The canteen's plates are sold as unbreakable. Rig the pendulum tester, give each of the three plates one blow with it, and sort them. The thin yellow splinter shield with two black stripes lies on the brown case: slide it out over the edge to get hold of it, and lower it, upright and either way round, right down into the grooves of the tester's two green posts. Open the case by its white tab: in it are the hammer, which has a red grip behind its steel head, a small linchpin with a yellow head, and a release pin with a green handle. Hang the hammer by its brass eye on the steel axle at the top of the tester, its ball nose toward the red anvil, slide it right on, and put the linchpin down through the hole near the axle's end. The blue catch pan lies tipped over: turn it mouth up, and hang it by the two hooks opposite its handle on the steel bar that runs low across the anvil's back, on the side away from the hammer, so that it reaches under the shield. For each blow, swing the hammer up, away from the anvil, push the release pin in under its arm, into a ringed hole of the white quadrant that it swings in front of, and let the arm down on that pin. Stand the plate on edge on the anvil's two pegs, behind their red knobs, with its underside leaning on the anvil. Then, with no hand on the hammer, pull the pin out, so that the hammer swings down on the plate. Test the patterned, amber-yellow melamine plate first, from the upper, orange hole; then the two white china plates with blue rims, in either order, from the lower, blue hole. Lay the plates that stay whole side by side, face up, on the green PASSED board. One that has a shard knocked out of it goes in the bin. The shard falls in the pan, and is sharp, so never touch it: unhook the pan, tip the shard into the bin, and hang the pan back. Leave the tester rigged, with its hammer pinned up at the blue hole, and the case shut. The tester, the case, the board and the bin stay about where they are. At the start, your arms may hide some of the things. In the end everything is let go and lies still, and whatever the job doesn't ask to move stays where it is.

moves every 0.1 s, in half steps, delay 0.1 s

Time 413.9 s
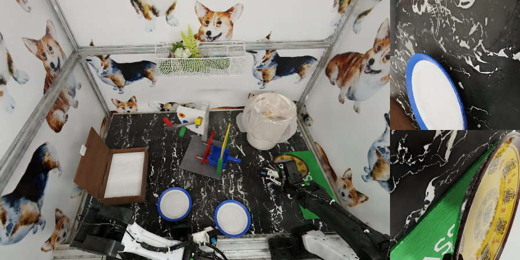C551 R603703349540571558527431567004 L490711303498567575510574434027

R546504528517528493497 L451502505523474515500
R545506526517526493497 L453500504522476516500
R545506526517526493497 L456494507517484516500
R545506526517526493497 L458488510515490515500
R545504526517526493497 L462482513513494516500
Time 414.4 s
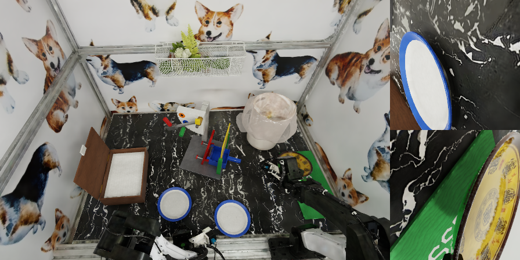C551 R608706354546568557535427559004 L487714301488562577518578440027

R545504526517524493497 L464482514513498516500
R547504525517524493497 L467482515512498519500
R546504523516524492497 L467484515512500519500
R537500515512520492497 L467484515510500520500
R536498513512518492497 L467484515511500521500
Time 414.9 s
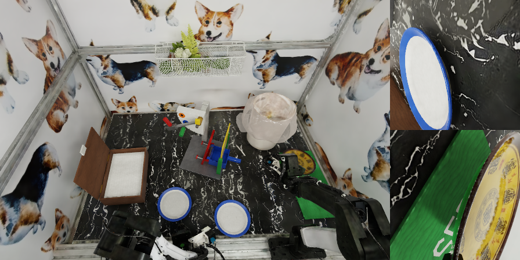C551 R613709359551565556540424551004 L487714301488562577520578440027

R535496511512518494497 L467484515511502521500
R537498510512518494497 L467484515511502521500
R531498507510516493497 L467484515513502520500
R530496505510516493497 L467484515513502520500
R530498505507516492497 L467484515511502521500
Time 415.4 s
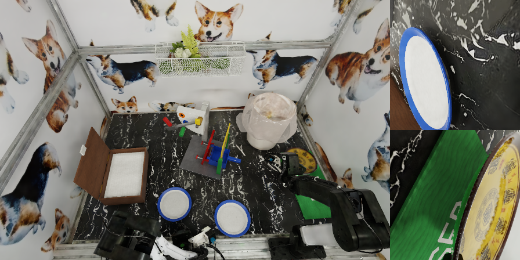C551 R615710362553563557543422546004 L487714301488562577520578440027

R534500505507518492497 L467484515511502521500
R534500505507516492497 L467484515511502521500
R530494505507514492497 L467484515511502521500
R524488503508512494497 L467484515511502521500
R521488501507512492497 L467484515511502521500
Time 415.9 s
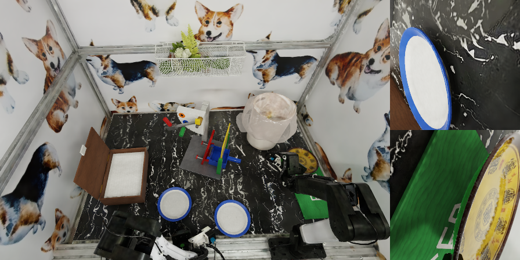C551 R618712363555562556544422543004 L487714301488562577519578440027

R520490499505512493497 L469484514512502519500
R521490496504510491497 L475486513510502515500
R521492496503510492497 L480488510508502512500
R519492497503510492497 L485490510508502507500
R520492494503510492497 L487490509508502507500
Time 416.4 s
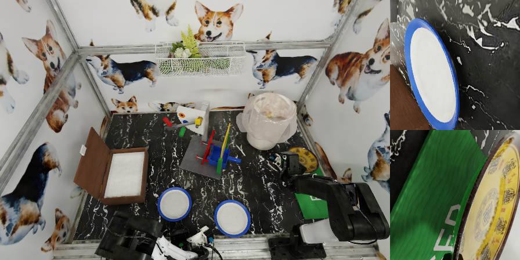C551 R618711363555561556545421542004 L485713302484560578515580442027

R520492494503510492497 L487492509508502507500
R520492494503510492497 L488492508508502507500
R520492494503510492497 L488490508507502505500
R520492494503510492497 L491490509507502505500
R518494495501508493497 L491490509507502505500
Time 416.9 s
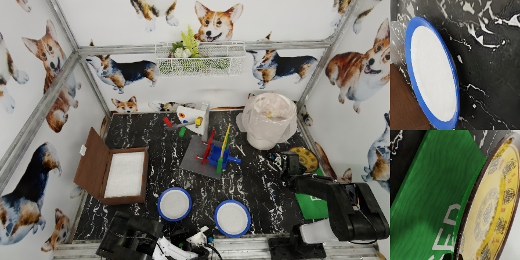C551 R618711363557560556544420541004 L484713302484560579515580442027

R513498495500506496497 L491490509507502505500
R507500496 L491490509505502506500
L491490509507502505500
L491490509507502505500
L490490507507502505500
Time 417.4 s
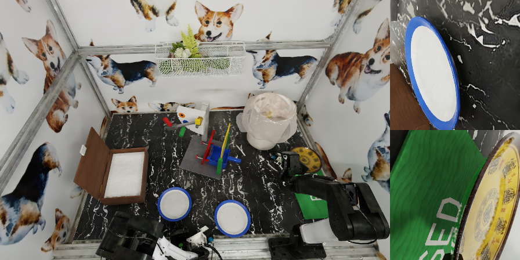C551 R620710363560559554544419540004 L484713302484560579515580442027

L491490509507502505500
L491490509505502506500
L491490509505502506500
L491490509505502506500
L490490507505502506500
L492490506505504506500
L492490506505504506500
L491490509505502506500
L491490509505502506500
L491490509505502506500
L492490506505504506500
L492490506505504506500
L492490506505502506500
L491490509507502505500
L491490509505502506500
L491490509505502506500
L491490509507502505500
L492490506505504506500
L492490506505504506500
L491490509505502506500
R500514500 L489502517507502505500
R500526500 L486510525507502505500
R500526500 L488512524505504506500
R499522503 L491512525505504504500
R499512507506500499497 L498512522505504502500
R500512509507500501497 L496512522505504502500
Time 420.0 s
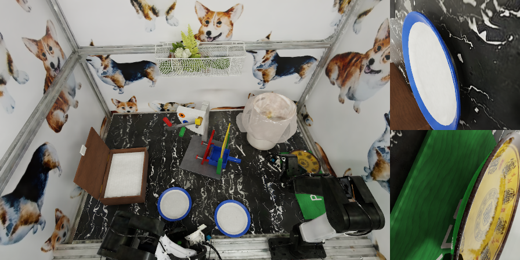C551 R620716362560560553544420542004 L482716304483559579514581443027

R498512505506500499497 L498510522505504502500
R498510505 L497508520505504502500
R498508505 L497508520505504502500
R499506507 L496508518505504502500
R498506505 L496506518505504502500
